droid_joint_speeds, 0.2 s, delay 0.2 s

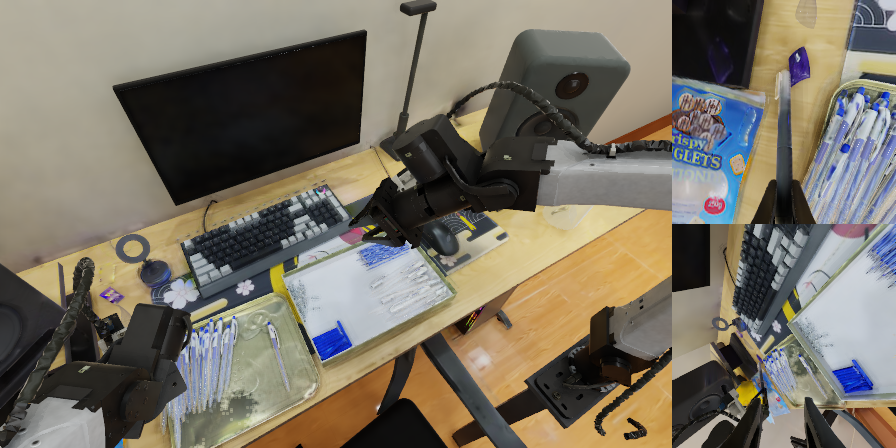R joints 35 90 71 -28 -9 88, 344 -130 201, 47 52 -71, -57 -44 -69, 32. L joints -35 97 59 -38 -29 -41, 321 279 72, 44 29 -85, 22 -95 -21, 12. Camera 53 77 644, 56 -30 -77, -48 -88 0

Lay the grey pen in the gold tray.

[0.00, 0.00, 0.00, 0.00, 0.00, 0.00, 0.65, 0.00, 0.11, 0.15, -0.03, 0.00, 0.00, 1.00]
